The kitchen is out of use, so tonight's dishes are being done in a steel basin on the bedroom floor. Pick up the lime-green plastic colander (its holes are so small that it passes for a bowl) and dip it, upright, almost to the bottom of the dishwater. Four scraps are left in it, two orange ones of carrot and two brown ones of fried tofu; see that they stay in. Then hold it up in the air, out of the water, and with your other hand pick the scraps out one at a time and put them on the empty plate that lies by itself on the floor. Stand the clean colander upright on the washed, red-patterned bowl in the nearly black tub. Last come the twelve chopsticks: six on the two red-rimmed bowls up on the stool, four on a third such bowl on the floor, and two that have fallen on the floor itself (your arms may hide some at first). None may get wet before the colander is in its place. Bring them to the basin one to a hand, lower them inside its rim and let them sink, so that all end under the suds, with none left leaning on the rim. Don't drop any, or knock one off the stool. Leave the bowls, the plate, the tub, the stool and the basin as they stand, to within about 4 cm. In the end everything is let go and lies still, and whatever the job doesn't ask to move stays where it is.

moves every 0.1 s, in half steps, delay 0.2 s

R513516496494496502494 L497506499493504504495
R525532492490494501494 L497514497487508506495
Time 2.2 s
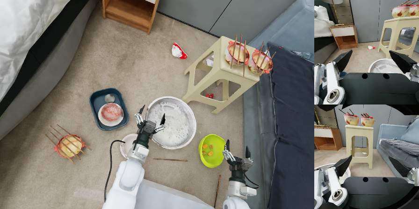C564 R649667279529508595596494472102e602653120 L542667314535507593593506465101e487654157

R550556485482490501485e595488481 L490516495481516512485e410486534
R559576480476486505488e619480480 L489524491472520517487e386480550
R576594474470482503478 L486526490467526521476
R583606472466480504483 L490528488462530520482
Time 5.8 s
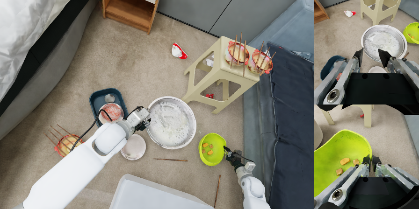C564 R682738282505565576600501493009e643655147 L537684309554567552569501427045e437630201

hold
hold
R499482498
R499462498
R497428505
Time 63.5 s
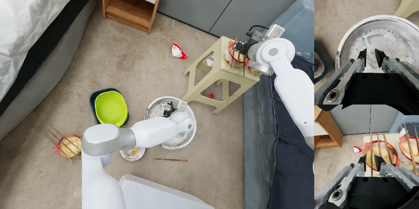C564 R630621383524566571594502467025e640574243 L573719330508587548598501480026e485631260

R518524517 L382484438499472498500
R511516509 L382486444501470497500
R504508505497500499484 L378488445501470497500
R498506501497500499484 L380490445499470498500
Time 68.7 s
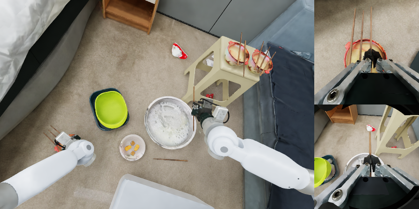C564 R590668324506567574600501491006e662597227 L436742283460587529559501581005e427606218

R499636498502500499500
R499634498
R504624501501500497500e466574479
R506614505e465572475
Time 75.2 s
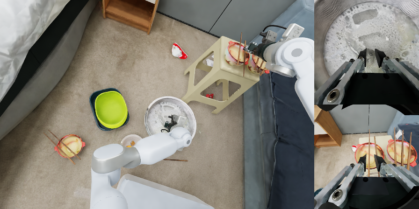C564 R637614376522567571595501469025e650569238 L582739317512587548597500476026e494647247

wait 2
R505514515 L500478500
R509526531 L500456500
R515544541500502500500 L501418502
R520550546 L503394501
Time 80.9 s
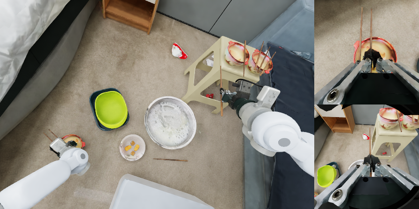C564 R601628324509566574599501487005e670568222 L433741277461587531563500577005e425605209

R483640484
R489642491498498501500e487590506
R492642494497498499500e485596500
R493644492496498501500
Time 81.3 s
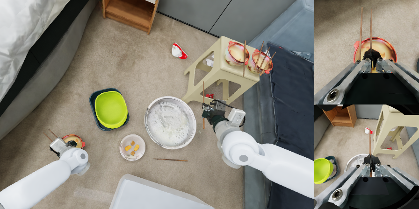C564 R595654318506566575600501490005e668582224 L433741277461587532563500577005e425605209

R492640494
R499640496499500498500
R497640497e468590491
R499640496499500498500e467594483
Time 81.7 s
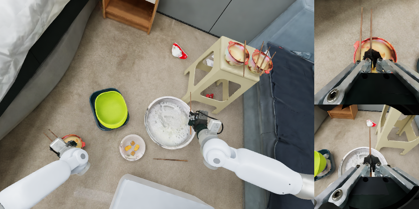C564 R592683317504567574600502493005e664599224 L433741277461587532563500577005e425605209

R503632495
R504618501
R508610504
R509608503499500498500e464566480
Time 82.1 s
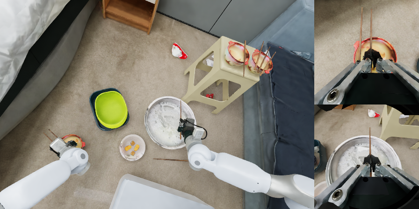C564 R590710316503567574600502494005e657616222 L433741277461587532563500577005e425605209

R514600504e465564475
R516594504
R513564507
R513544507
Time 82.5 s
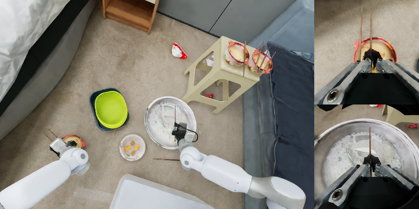C564 R589731315502568574600502495005e649628219 L433741277461587532563500577005e425605209

R511518509502502499520
R509504508502502499520e497512490
R507496508502500499515e501508491
R508498504502502499505
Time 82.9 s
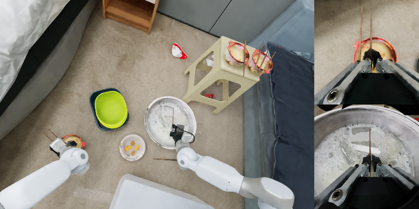C564 R590739315503568574600501495015e645632218 L433741277461587532563500577005e425605209

R508496506
R506498506
R504498505
R501496504
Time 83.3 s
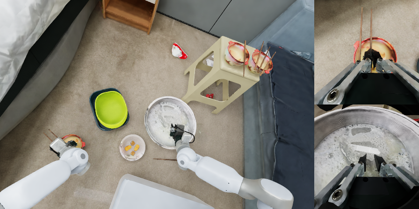C564 R590739316504567574600501494025e645634217 L433741277461587532563500577005e425605209

hold
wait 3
R500480500 L500478500
R500460500 L500456500
R501428502 L514420512503504501500
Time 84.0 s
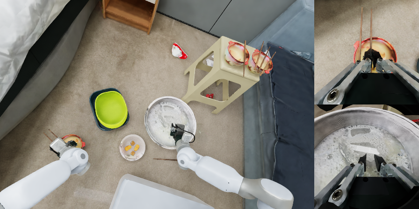C564 R591738316504567574600501494025e646633217 L433741276461587531563500578005e425604210

R501406502 L531398520502506499500
R502378506e555464487 L571392526501512497500
R506364505501500502500e555464483 L599392534502518499500
R516358510501504504500 L629416538501524497500
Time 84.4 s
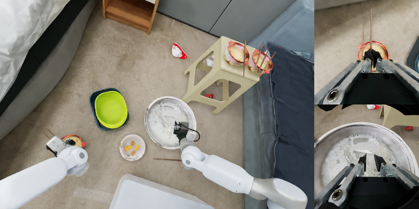C564 R592723316505567574600500493025e653627217 L435726277461587531564502576005e423591215

R521360512501504502500 L640432547503528497500
R529360514501504502500 L648464546503530495500
R534360515503504501500e539466484 L650482552503532497500
R536360516503506501500e532472482 L648494546503532497500e543642483
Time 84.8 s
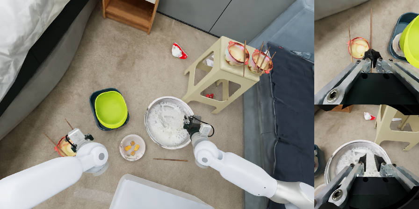C564 R597696318507568573600501490025e663618215 L459711283467587537577502564005e424592217

R533366513501506502500 L645492549503532497500e554626500
R534360517503506501500 L642492546501530497500
R539360517503506501500 L639492551504530499500
R539362517502506499500e517458501 L637494550504530499500
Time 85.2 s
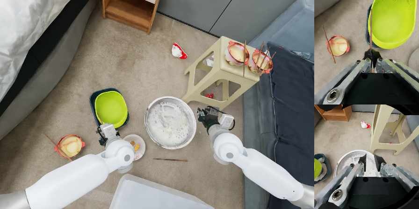C564 R604669320510568573599501486025e670609213 L490711291478587543590501544005e433619215

R541360519504506499500e514456504 L634496549502530499500
R542366529503506501500 L632494549502530499500
R552370538502508499500 L632496549503530501500
R564388564502508499500 L632496549503528501500
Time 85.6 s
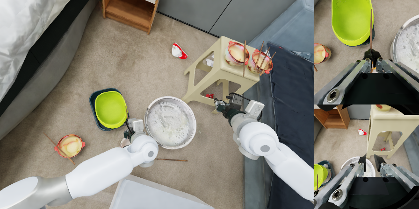C564 R612642323513568572598501482025e673599214 L520711300489587548598500522005e448636223

R570404583502508499500e498420521 L632496549502528499500
R577432600503508501500e491424526 L629496550502530499500
R583450613502508499500 L630498550503530501500
R583476613499508498500 L624516548503528501500
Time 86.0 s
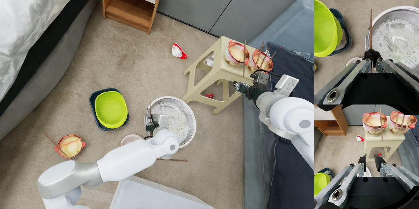C564 R623621337515567572598502478025e673587219 L549711308501587549600500499005e467644234

R578482612500508500500 L616532544500526500500
R566490591498506501500e465454536 L571566534501516502500
R558492572e467450529 L542588527503508501500e544494526
R544490549 L506606513e526496515
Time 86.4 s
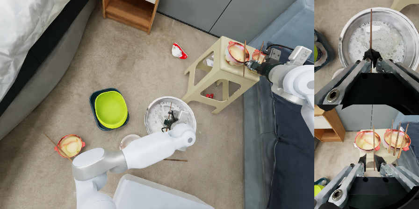C564 R636615359517567572597502476025e666579226 L576716315512587548597499478005e484646243

R532494530 L492596515
R514500512 L486572510
R508500504e497464499 L489552505
Re499458496 L494524506500498500521
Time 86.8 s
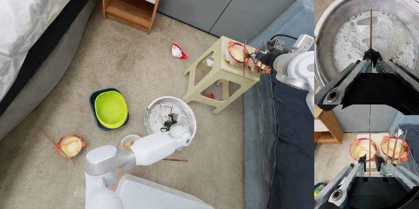C564 R643614368518567572597501475025e662573230 L580735317513587548597500475005e490647245

R511494501 L494506506500500500521
R506498500 L496498508500500500515
L496496508
R504502499 L496496508
